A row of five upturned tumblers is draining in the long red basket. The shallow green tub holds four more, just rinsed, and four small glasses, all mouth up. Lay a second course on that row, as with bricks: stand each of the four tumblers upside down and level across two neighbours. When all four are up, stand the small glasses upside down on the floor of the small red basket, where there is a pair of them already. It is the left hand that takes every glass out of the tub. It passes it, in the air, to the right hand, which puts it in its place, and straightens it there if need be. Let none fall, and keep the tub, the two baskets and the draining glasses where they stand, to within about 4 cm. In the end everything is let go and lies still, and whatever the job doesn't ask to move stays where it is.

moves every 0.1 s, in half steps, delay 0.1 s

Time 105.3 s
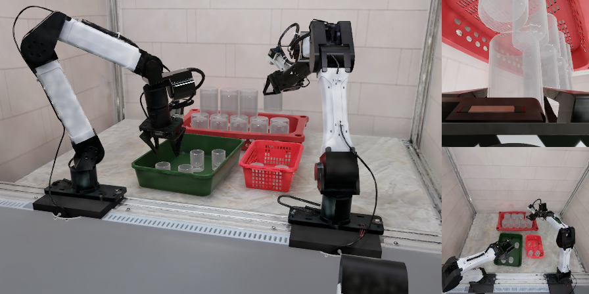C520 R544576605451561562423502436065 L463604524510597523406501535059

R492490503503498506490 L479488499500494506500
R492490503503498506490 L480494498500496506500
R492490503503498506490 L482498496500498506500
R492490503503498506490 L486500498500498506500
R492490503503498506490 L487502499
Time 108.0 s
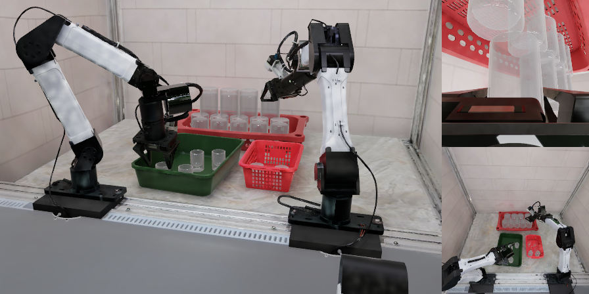C520 R542582605448558563423500436065 L459612519505597524405497532059

R504536501 L511540505496504496500
R504532501 L509528503494504497500
R506530497494502497490 L507518498496504499500
R505526494493502496490 L504514496
R505520494493500496490 L501510496497504500500
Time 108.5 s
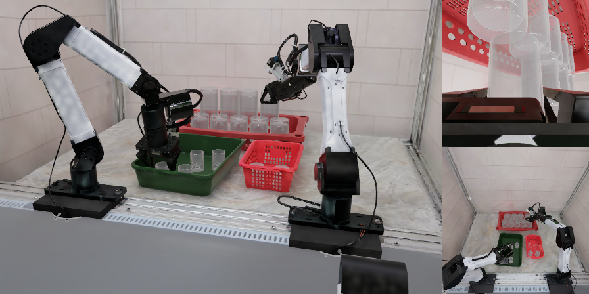C520 R542583606448555565423502436065 L460616521507597524405499531059

R505512494496500496490 L503506497499502499500
R505512494494500497518 L503506497499502499473
R505512494494500497518 L503506497499502499472
R505512494494500497513 L501506499497502500486
R508514494494502495500 L500506497497502500492
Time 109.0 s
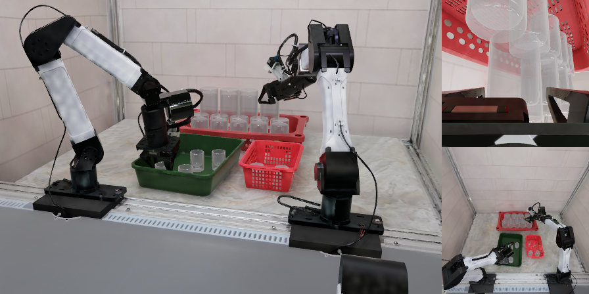C520 R541583606447555565423502436082 L461616521507597524405499531040

R508516494494502495500 L501506496497502500492
R508516494494502495500 L501506496497502500492
R512518484491502495500 L506494500500502497490
R518520475490500496500 L511482503501502496490
R531488458490500496500 L510452501500502494490
R545456441491500495500 L510424501500504494490
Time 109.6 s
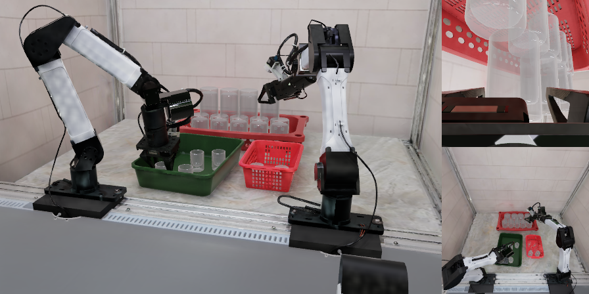C520 R541583606446555564424502435082 L461616521507597524405499531040

R548414435494500495500 L514392502503506489490
R549380439497502494500 L510378501502510486490
R525386436490502499500 L513378504504514479490
R502406428482502505500 L519384507506518470490
R485456406469502509500 L520422508508518471490
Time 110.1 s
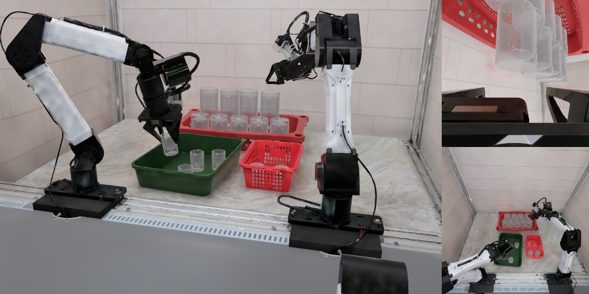C520 R546563599446552566424504435082 L466593524523593529407512535040

R479492392461504515500 L521454506508520474490
R474512385458504518500 L526474505506520476490
R479524409464504515500 L526484505505516480490
R473522412462504519500 L536480509506518473490
R472520410460506522500 L544472511510520466490
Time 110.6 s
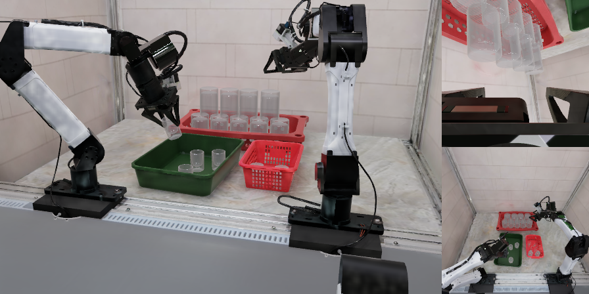C520 R543556585441554560424489435082 L468584525538587531412523543040

R475520410460506522500 L544468514512518464490
R472512416458506527500 L554456515516522457490
R472508424456506532500 L560448518517524450490
R471514429449506537500 L566442521520528444490
R471516429444506538500 L568434521522530441490
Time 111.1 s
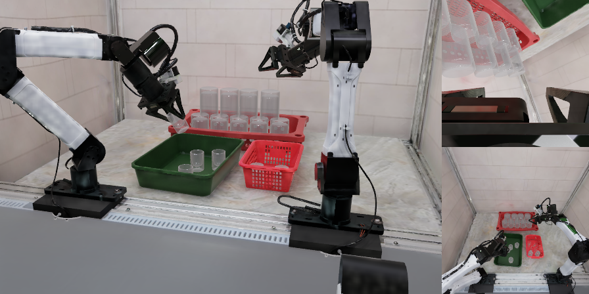C520 R537555574433553552427466440082 L472580528556577532422536551040

R470512430444506538500 L573426519525532438490
R468508429446506540500 L574420518527534437490
R467504430447506541500 L573420516527534437490
R467502430447506541500 L571418518528534436490
R469498437450506541500 L570414516528534436490
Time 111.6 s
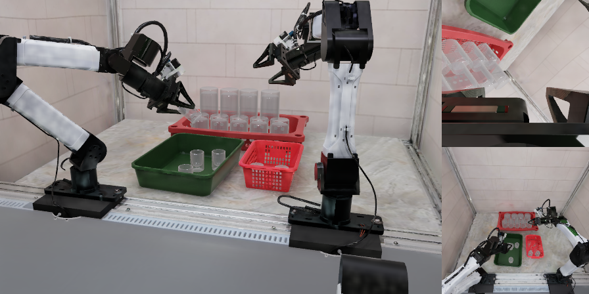C520 R531555565421547540438435455082 L480575533578555530440551562040

R470498439450506541500 L567410514528532433490
R470496441450506541500 L563406512531532433490
R470496441452504540500 L558400511532532431490
R470496444450506538488 L554396510533532430490
R472498446450506538488 L550392508536530430490
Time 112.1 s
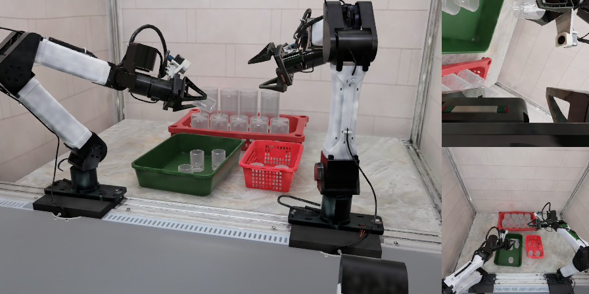C520 R525554556412535532458412477079 L490570538593527523465561571040

R472502448450508538494 L544388506538530428490
R475502451450508538500 L538382503540528428490
R475500457450510538500 L528378499540526431490
R475496463453512535500 L518378492541522437490
R484494476465510525500 L505390486537518449490
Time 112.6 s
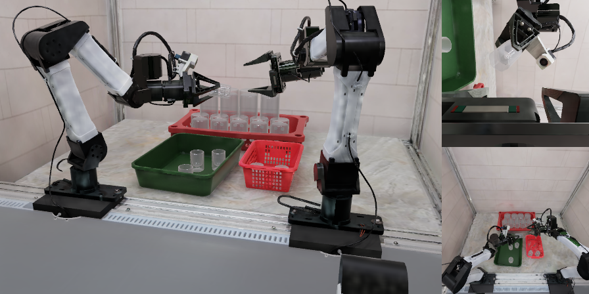C520 R519555546406520526480402506070 L501562543599496513492561579040

R488494483468512525500 L498404484533514459490
R490496488467516526500 L494420483529510469490
R491504486471516522500 L493448487521506481490
R494500492478514515500 L494470489514504488490
R501494501488514510500 L495484490510504493490
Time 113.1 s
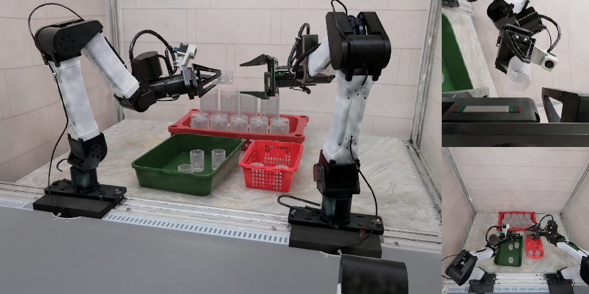C520 R515555541404510526497403525070 L502554542598481507505555584040

R504500504492514506500 L497484492510504493490
R506504503496512502500 L497484492510504493490
R506502505500510500500 L495484490510504493490
R507496504503508500500 L495484490510504493490
R507498504501508499500 L495484490510504493490
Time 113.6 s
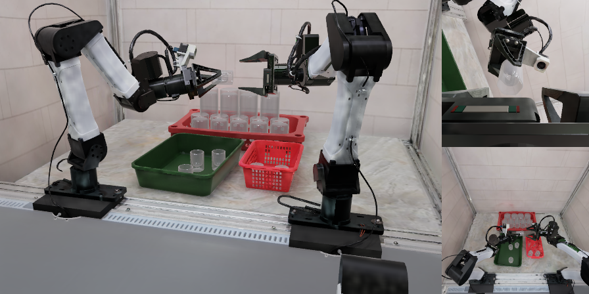C520 R514552540404506527501403526070 L502554542598481507505555584040

R507502504500508497500 L497484492511504494490
R507504504499508499500 L495484490511504494490
R506504505499508499500 L496484493510502493490
R506504505499508499500 L496484493510502493490
R507506504499508499500 L496484493510502493490
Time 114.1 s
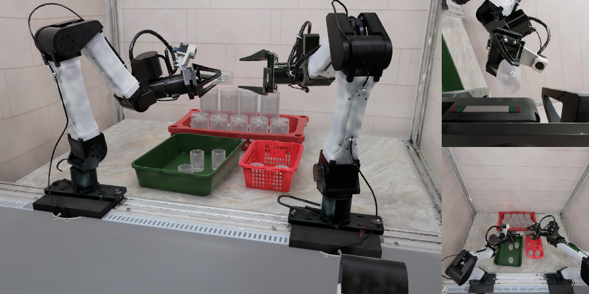C520 R514551540404505527502403525070 L502554542598481506505555584040

R507506504497508497500 L496486493510502493490
R507506504497508497500 L497488494508502494490
R507508504497508497500 L497488494508502494490
R507508504497508497500 L497490494508502494490
R507508504497508497500 L497490494508502494490
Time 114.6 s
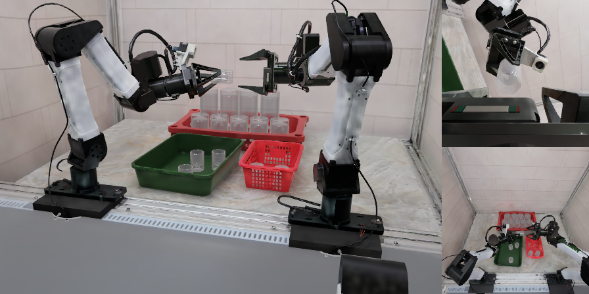C520 R514551541404505527502403524070 L502553542598480506506554584040

R507508504497508497500 L497490494508502494490
R507508504497508497500 L497490494507502496490
R507508504497508497500 L497488494507502496490
R506510505497506497500 L497488494507502496490
R503510506 L497488494507502496490
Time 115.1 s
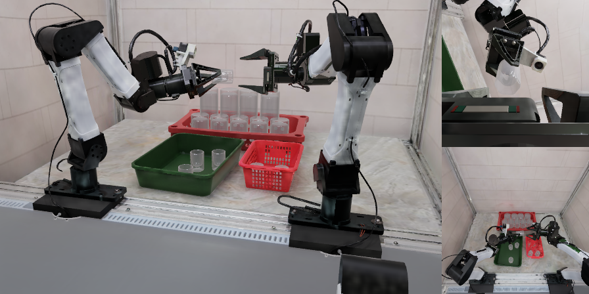C520 R515551540404505527502403525070 L502553542598480506506554584040

R503510506 L497490494507502496490
R503508506 L497490494507502496490
R503508506 L497490494507502496490
R502508504 L497490494507502496490
R503514506497504500500 L497490494507502496490
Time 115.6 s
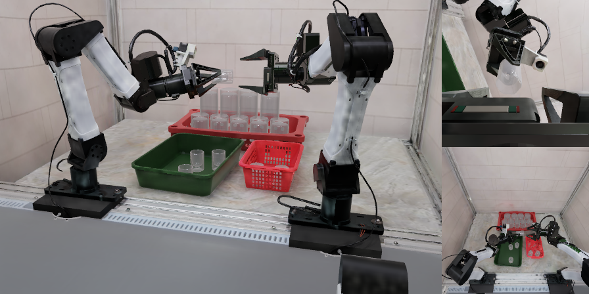C520 R515551540404506528501403525070 L502553542598480506506554584040

R502520507493504502500 L496492496507502496490
R502528510490506502500 L497494497
R502536513487506502500
R492532514487506502500
R482526513490504502500 L500504503
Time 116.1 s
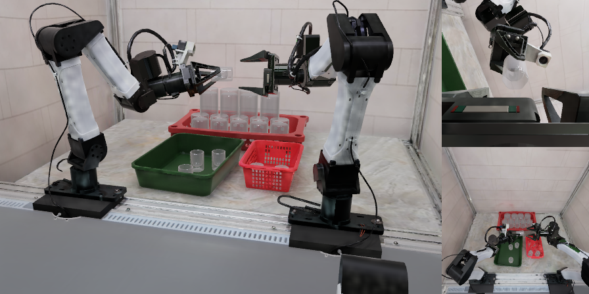C520 R515552540404506529502404526070 L502551541597477504508551586040

R468514514493504502500 L500504503
R462508514 L500504503
R465506517497504500500 L500504503
R471502519 L500502503
R475498521500506500500 L500504503
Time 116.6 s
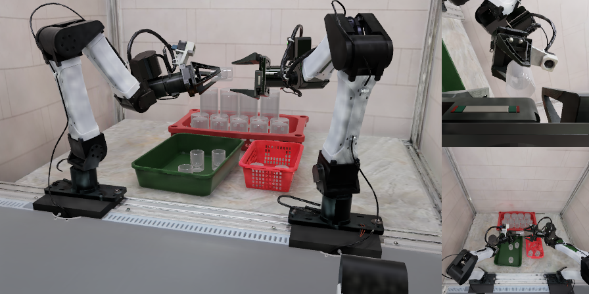C520 R509554540404506528502404529070 L502551541597477504508551586040

R476496519501506501500 L500504503
R479498519 L500504503
R485500519
R488500519
R488498516
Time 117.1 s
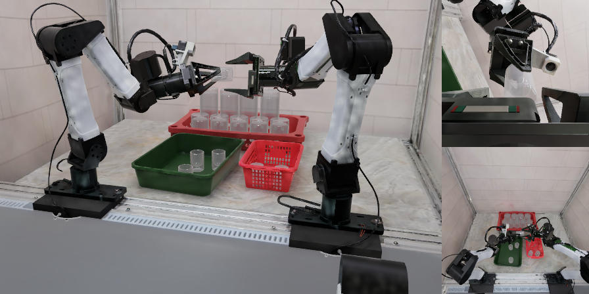C520 R505553541405506529502404529070 L502551541597477504508551586040

R490498510499502501500
R493500504499500501500
R496500504
R496500504
R496500504
R496500504
R496500504
R497500506
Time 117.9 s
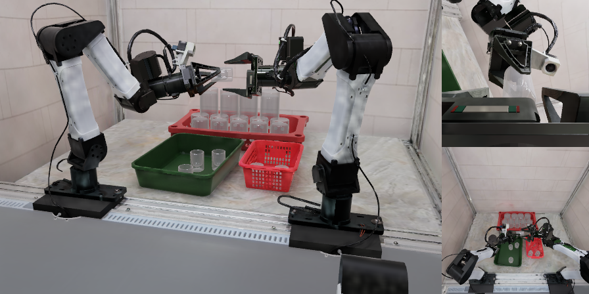C520 R504553541405506529503404529070 L502552541597477504508550586040

R497502506
R499502507
R500502506
R500502506
R500502506
R500502506
R500502506
R499502504500500500461
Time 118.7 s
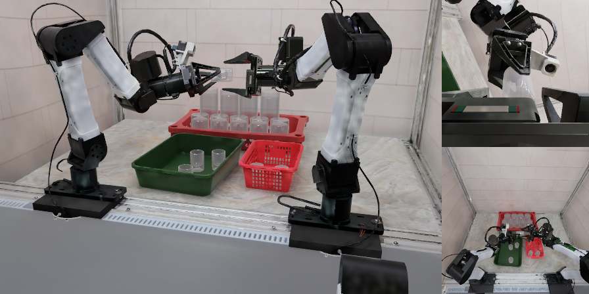C520 R504553541404506529503404529070 L502552541597478504508550586040

R499500504500500500461
R500498503500500500481
R500502500500500500492 L500494500
R500502500500500500492 L500494500
R500502500500498500492 L500494500
L500494500
L500496500
L500496500
L500494500
L500494500
L500496500
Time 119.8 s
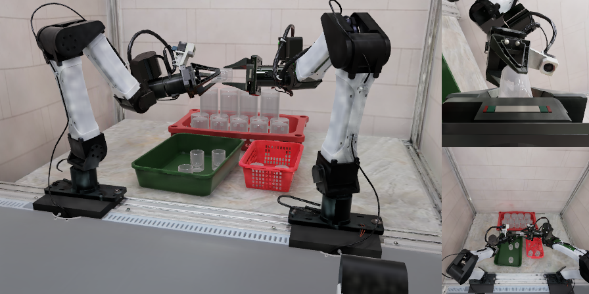C520 R503553542405505529503404528040 L502552542597478504508551586040

L501496499
L501494499
L500494497
L501494499
L501496499
L501494499
L501496499
R500494497501500501490 L500506500493500504528
R501488496504500501490 L499516501486500509528
R515492492 L477516501486500509518
R529494489504498498490 L458516501487500507500
R536492488 L446520502489500509500
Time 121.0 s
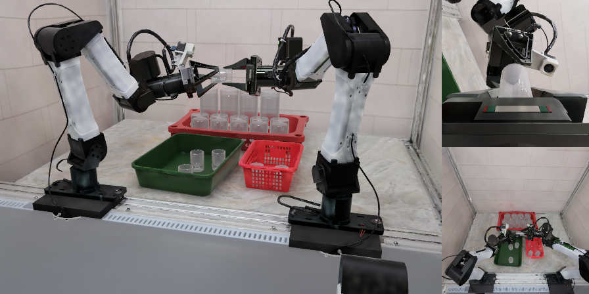C520 R503553542404505528503404528039 L501552542598479505507552585066

R544490489506500497490 L448524497490504510500
R538492486508500486490 L466538495492500520500
R534496488509502476490 L480552495492494529500
R534514493505504463490 L494562492495492540492
R538534498500504453490 L498574496496488548492
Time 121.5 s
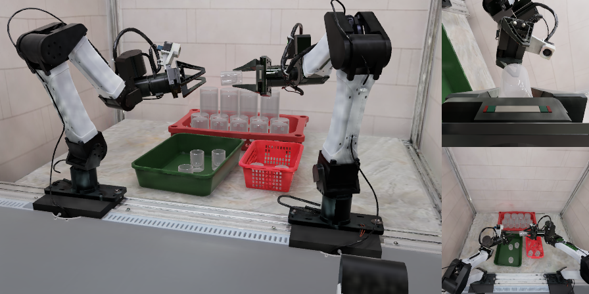C520 R511555543405512529497405530039 L491554543598485511499552586065

R545554496494506448490 L499590501492484555495
R549570492488506442490 L497596503492480558500
R549580489486506440490 L494600503492478561500
R551584487484506438490 L490604502493478562500
R550578484487506438490 L485604505495476564500
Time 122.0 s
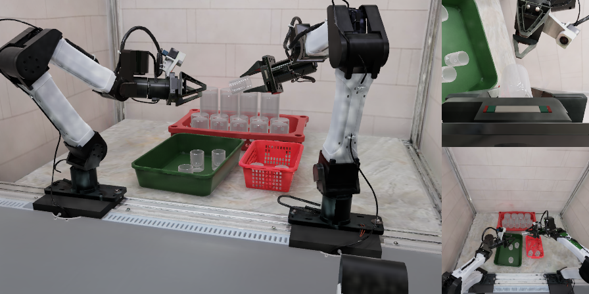C520 R517559544412537531473409531039 L490564543597509520478549585059

R553572484487504438490 L482602505496476562500
R552566486490504438490 L479598505496476562500
R551564487490502438490 L479596505497476561500
R555562486490504438490 L478592506497474561500
R555560486490504438490 L473590508497474561500
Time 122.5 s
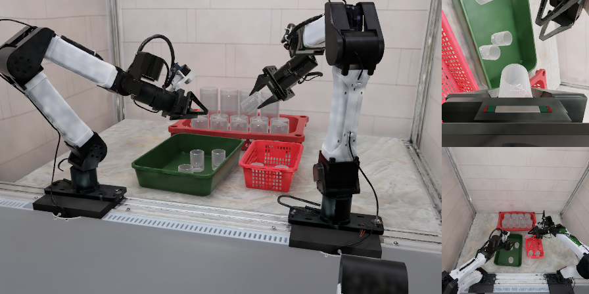C520 R526573544435569530443428540039 L488583543583545533449535578059

R556558487490504438490 L471584508499472559500
R558556488490504435490 L468580511499470557500
R559554490490504435490 L468576508500470555500
R562554490490504435490 L466574509500470555500
R565550490490506435490 L469556509503474547500
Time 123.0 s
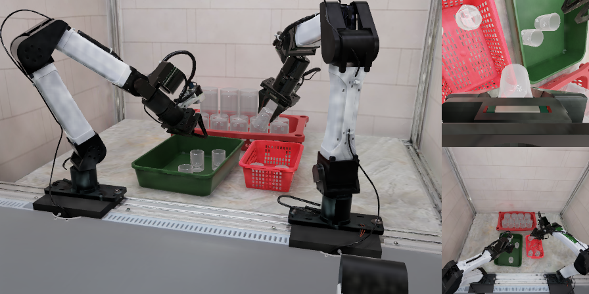C520 R534583544464589526423455545039 L485599543557570542431514571059

R565546490490506438490 L472540509502478535500
R553530490494504451490 L475522506502482524500
R549522489495504456490 L485508505502488513500
R544518489495504462490 L490500502502492507500
R538520486493504463490 L494498500499496504500
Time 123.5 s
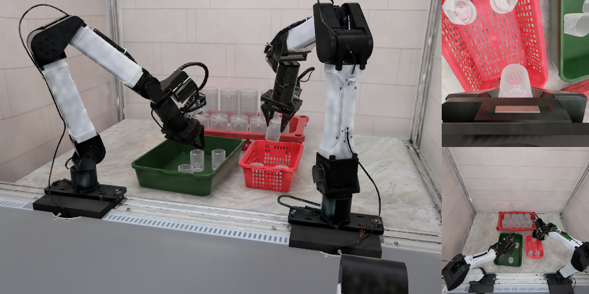C520 R542591544491597523415480549039 L482605544541577549423501564059

R535518486493504469490 L496498499
R532514484494506472490 L499498499499498501500
R532512484494506475490 L500496497
R531514482494504475490 L500496497
R529516481494504475490 L500496497
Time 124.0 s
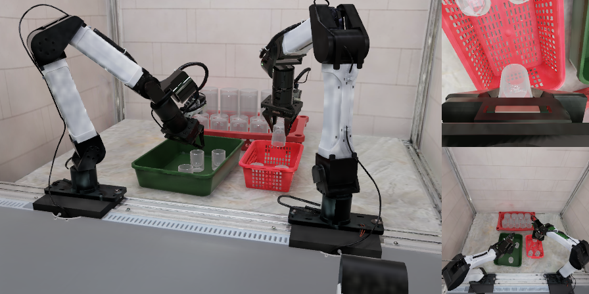C520 R545594544503598522414492550039 L481605544541577549423500564059

R525512479494504480490 L499496499
R521510478492502485490 L499496499
R519508477493502487490 L499496499
R518508478493502490490 L500496497
R518508478493502490490 L500496497
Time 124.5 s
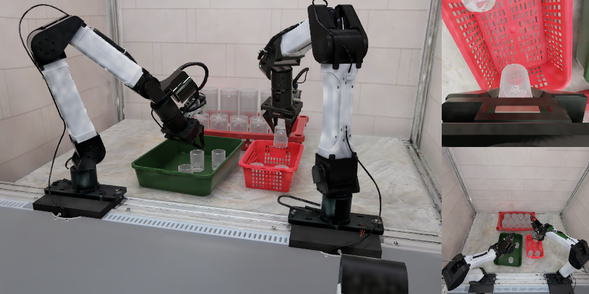C520 R546595544508597522413496550039 L481605544541577549423500564059

R518508478493502490490
R518508478493502490490
R516508477493502490490
R515508478493502490490
R514504483494502492490 L497502497
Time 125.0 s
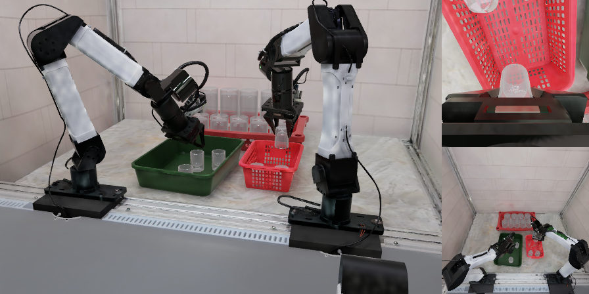C520 R547595543509597520413498550039 L482604545541577549422500563059

R510502487497502494490 L497502497
R507502490
R507502490
R505500491
R505500491
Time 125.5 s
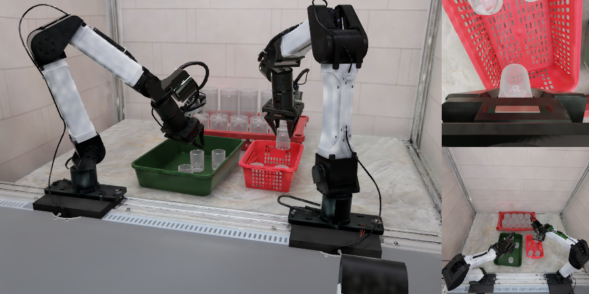C520 R547595543511598519414499550039 L481605544540578549422500563059

R505500491
R505500491
R505500491
R505500491
R504500493
R501500496
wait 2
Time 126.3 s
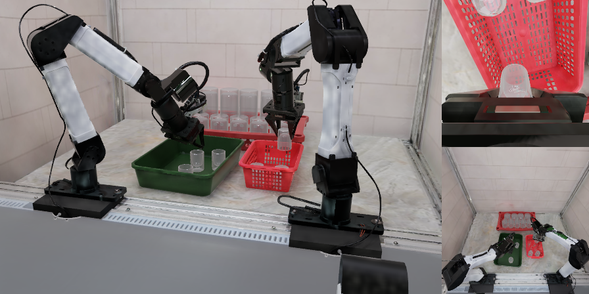C520 R548596542512598518414501551039 L481605544540578549422500563059

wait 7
R500506497 L499508501
R500514497 L497516500499500501500
R498532496499500501490 L500530503
R496544502499500504490 L502544507497502503500
R496556507 L503558511
R493566510 L505566510
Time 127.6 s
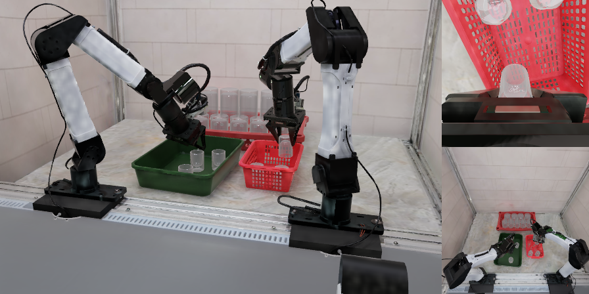C520 R549601539513598516414504551039 L482607545539578549422500563059

R493572513 L506564511
R492574514 L509558511
R491564516503500506490 L507540510
R491552516503500506490 L504528507
R491534516504500507490 L500518503
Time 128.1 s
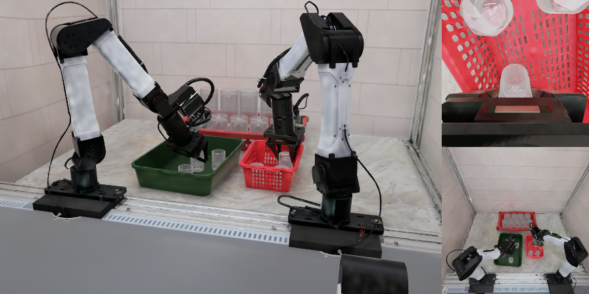C520 R549613538514598515414505551039 L484616547538579548422499563059

R492520514503500506490 L496518499
R493514516504500504490 L494514497499502499500
R493508516 L496510499499500499500
R495508514503500503514 L494512497500500500472
R496508510501500501511 L491514497499500501472
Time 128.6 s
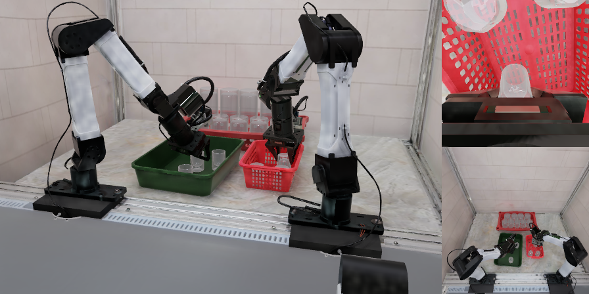C520 R549614540513598518414502551041 L485616548540577550422500563052

R496508507500500503507 L491514497499502501487
R497508506 L491514497499502501492
R499508504 L493514496499502501492
R497508506 L493514496499502501492
R495500506 L496504499500500497490
R495490506501500501500 L497494500501500496490
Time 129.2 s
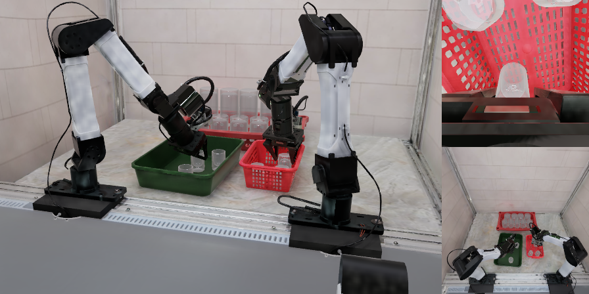C520 R548614541513597518414502551050 L485615548540577550422500563040

R492460500 L494470497
R487428496 L493448493501500493490
R489394497 L497422494493496487490
R491374497 L503408497483494484490
R493398493504500507500 L511420500468490481490
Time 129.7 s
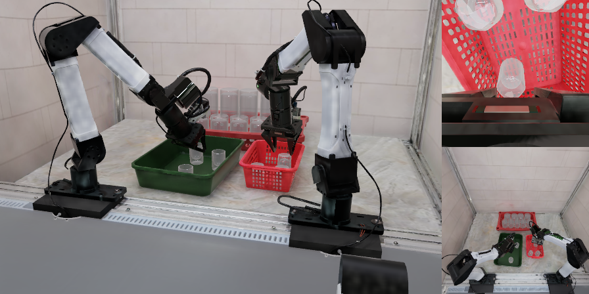C520 R546604541512597520414500550050 L485607548543575550422503562040

R492430485503496511500 L511440500457486481490
R488458483510492518500 L511466494449484482490
R479464494519488526500 L514478488444484480490
R472464504531486535500 L518482487443484479490
R464458515537482540500 L522480488443484476490
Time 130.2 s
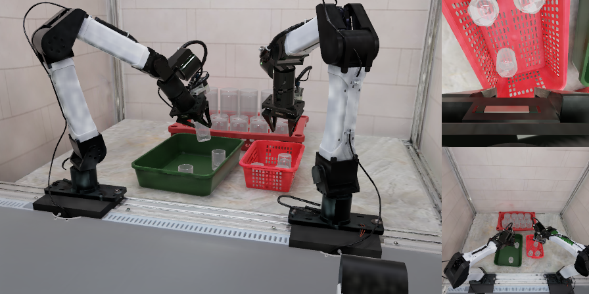C520 R545591538504596529413489548050 L489592550549578539418527550040

R461454527541482541520 L525472491443484473490
R457448534545482543520 L528466494444484472490
R456446535546480541511 L529464492444484472490
R454444534548480543500 L531462491445484470490
R456438535549482544500 L531462491444486469490
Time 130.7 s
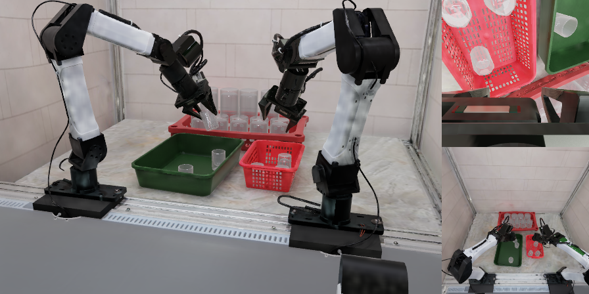C520 R541586538483587546415463539070 L493585551556579524418549531040

R456434535551482545500 L529460492444486469490
R456428535552482544500 L531458493444484469490
R456424535554482545500 L534456493444484469490
R456420532554482545500 L535454495444486469490
R457416531555482544500 L535450498445486468490
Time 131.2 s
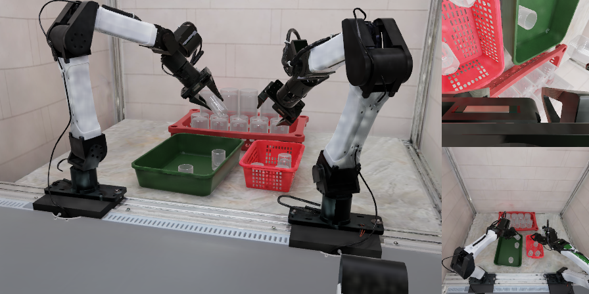C520 R534580540459565564426435519070 L499576552569572508428569500040

R458414529556482545500 L534448499447486466490
R460412528558482544500 L535444500447486466490
R463412525558482544500 L535442503448486465490
R463412525556482542500 L538438506449486463490
R462408522558482544500 L537438507449486463490
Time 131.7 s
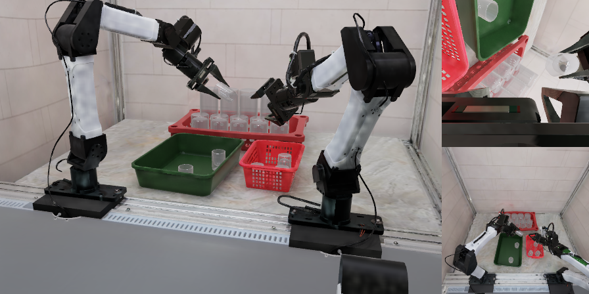C520 R528574543443537573444418497070 L505567553579561498441575470040

R461408518558480544500 L537438507449486463490
R465408511558482541500 L533444509457490467490
R468404505558482538500 L527450506464492471490
R477412501550486528500 L518470504475496482490
R481424493540488519500 L510484501484500488490
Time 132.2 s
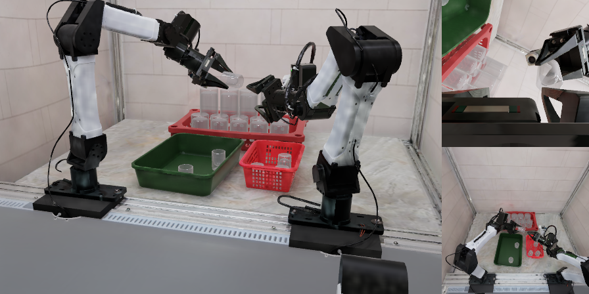C520 R524568547434506575464410476070 L509559554588548494457572446040

R487438490532490513500 L506494500490502493490
R491450492524492506500 L506496500493504493490
R494462495518494504500 L504498498496504493490
R497466497517496502500 L504500498497504494490
R497468497516496501500 L504500498497504494490
